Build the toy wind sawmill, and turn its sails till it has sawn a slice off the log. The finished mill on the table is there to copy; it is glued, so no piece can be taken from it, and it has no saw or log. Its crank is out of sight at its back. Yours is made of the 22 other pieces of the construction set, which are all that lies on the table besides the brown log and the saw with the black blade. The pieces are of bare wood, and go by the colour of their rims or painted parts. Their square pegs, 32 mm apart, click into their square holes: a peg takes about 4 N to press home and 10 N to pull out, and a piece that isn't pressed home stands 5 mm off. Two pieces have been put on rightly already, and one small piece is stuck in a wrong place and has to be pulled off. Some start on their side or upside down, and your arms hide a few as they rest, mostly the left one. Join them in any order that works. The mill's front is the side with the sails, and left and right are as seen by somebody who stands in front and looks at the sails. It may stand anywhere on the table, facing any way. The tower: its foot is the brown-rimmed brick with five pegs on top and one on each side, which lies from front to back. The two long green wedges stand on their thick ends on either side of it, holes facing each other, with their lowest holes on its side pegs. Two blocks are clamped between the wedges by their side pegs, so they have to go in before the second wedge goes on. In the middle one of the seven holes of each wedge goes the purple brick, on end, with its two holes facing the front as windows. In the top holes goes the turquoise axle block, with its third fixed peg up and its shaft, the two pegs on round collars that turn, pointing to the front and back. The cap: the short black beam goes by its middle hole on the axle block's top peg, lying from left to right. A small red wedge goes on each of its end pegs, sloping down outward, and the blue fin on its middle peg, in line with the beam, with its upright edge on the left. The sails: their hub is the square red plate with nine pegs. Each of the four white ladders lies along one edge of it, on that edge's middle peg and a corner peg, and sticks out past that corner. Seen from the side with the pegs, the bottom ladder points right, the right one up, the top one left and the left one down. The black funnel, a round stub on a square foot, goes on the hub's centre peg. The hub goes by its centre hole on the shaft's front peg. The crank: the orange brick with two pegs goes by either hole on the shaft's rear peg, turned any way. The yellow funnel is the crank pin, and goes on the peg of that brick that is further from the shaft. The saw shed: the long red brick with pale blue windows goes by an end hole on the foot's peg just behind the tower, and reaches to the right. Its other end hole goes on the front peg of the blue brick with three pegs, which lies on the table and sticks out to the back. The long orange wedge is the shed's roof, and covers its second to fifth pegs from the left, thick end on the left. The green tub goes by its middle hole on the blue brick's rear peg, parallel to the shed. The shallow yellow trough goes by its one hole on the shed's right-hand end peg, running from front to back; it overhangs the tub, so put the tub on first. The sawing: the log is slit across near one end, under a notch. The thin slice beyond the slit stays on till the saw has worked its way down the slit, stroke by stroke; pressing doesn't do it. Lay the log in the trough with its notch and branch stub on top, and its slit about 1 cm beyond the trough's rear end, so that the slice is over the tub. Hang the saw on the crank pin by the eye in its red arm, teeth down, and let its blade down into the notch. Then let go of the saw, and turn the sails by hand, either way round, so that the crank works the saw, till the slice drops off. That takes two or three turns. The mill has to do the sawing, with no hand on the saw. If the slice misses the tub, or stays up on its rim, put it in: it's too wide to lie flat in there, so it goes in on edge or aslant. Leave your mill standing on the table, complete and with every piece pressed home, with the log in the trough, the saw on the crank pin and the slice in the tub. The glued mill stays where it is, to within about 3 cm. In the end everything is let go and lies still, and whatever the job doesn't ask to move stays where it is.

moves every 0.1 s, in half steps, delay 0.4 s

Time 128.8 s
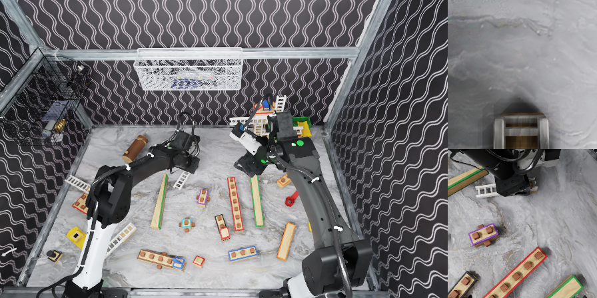C552 R511659364444571543558496582070 L464723404520586546591502458046

L501500498500500500470
L499502496
hold
hold
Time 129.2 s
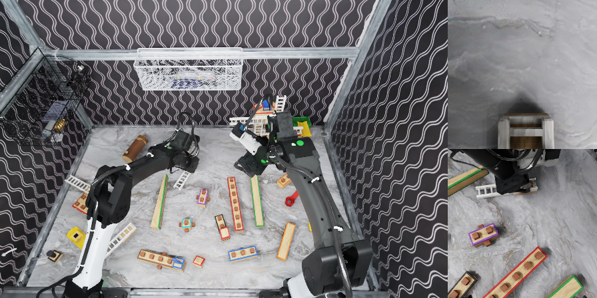C552 R511659364444571543558496582070 L464723404520586546591502458031

hold
hold
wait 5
L501482498
L499464498
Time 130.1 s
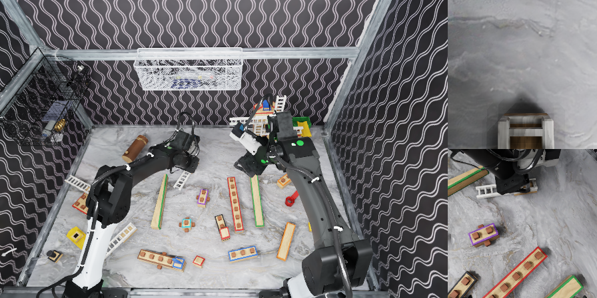C552 R511659364444571543558496582070 L464723404520586546591502458031

L489444487498492501490
L480422474498486501490
L462414455498474499490
L451412441502464499490
L454428446502466499490
L451442452504464499490
L447456451504462501490
L449466451504464501490
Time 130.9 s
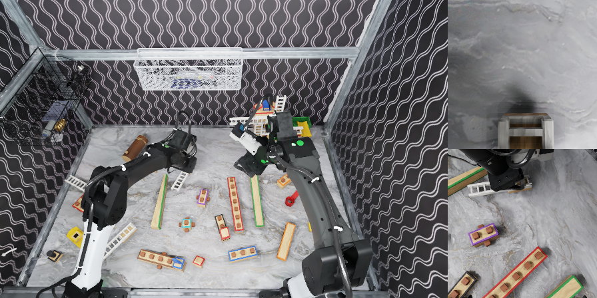C552 R511659364444571543558496582070 L460718399516588545594501465031

L442456462506462500490
L435450470509462498490
L434452474509464498490
L426454476508462500490
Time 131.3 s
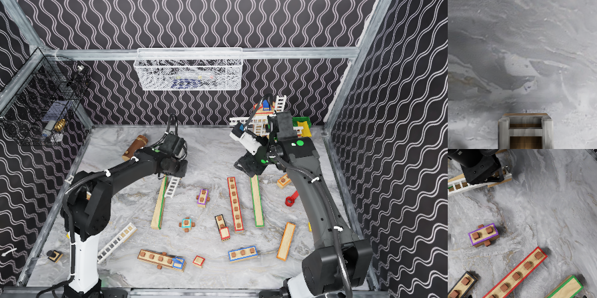C552 R511659364444571543558496582070 L452714390507589545598502482031

L414458479508460500490
L415464477506462502490
L412464474506460502490
L412464472506460502490
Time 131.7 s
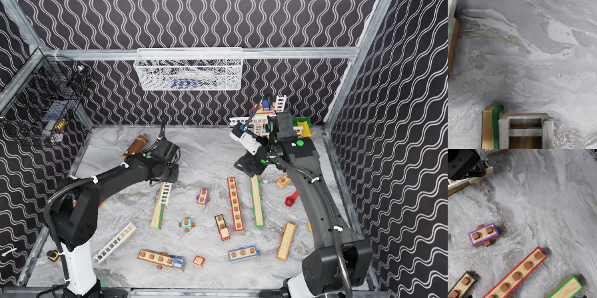C552 R511659364444571543558496582070 L444711383499589546600502498031

L415468469503462503490
L412468466503462503490
L408470463503462503490
L413472462501464504490
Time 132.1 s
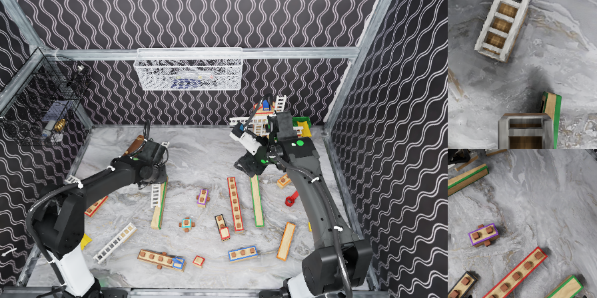C552 R511659364444571543558496582070 L432708379491588546599501516031

L411472460501462504490
L412472458501462504490
L417478455501464504490
L415476453501462504490
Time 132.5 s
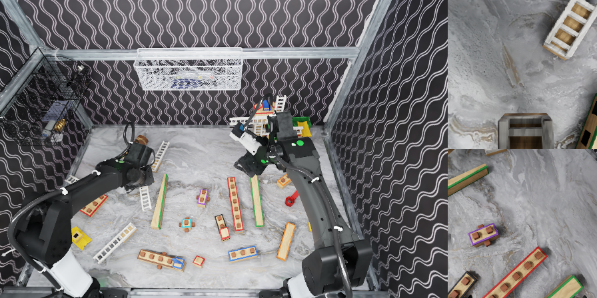C552 R511659364444571543558496582070 L419706374483588544594501534031

L416476451500462506490
L420478452500464506490
L419480445498464506490
L419482441498462506490
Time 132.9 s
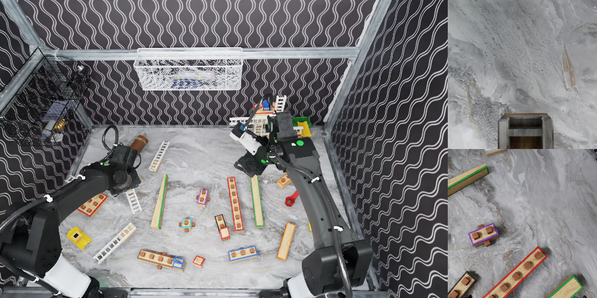C552 R511659364444571543558496582070 L407705369475588541586501551031

L426482443498464506490
L425482441498462506490
L423484438498462506490
L433486443498466506490
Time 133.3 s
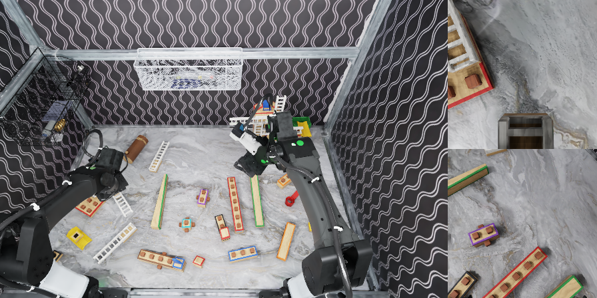C552 R511659364444571543558496582070 L397703364469588537577501564031

L427490447498466508490
L423492457498466508490
L427494462498470508490
L438498485498480508490
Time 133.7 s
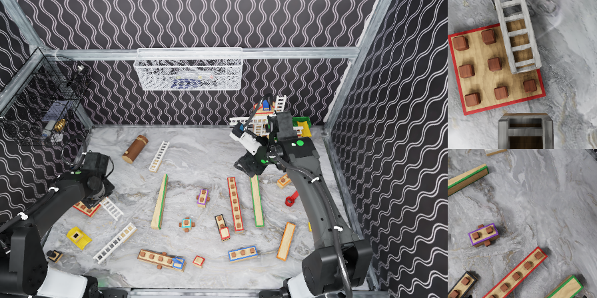C552 R511659364444571543558496582070 L386703357463588530564500577031

L453500506498490506490
L459502520498496506490
L464504526498500506490
L472496528500504506490
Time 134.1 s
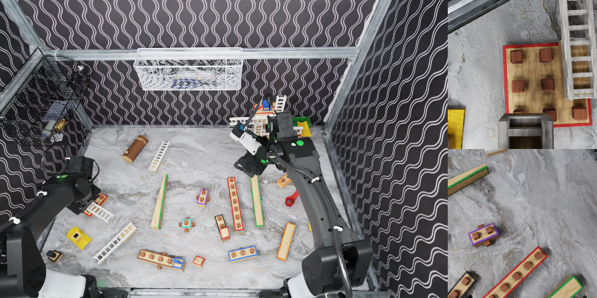C552 R511659364444571543558496582070 L373703350457587522548501588031

L481492526503504505490
L488494522503504505490
L491498516501504504490
L493504512
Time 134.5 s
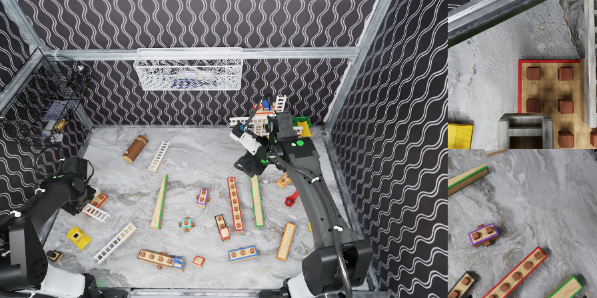C552 R511659364444571543558496582070 L368707351456588519544503590031

L494508509
L495512505
L496512499
L495508497
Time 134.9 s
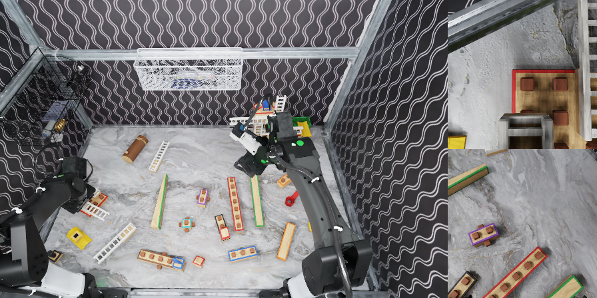C552 R511659364444571543558496582070 L367707353455587521544501590031

L494502498
L496500499
L497500497
L495502497
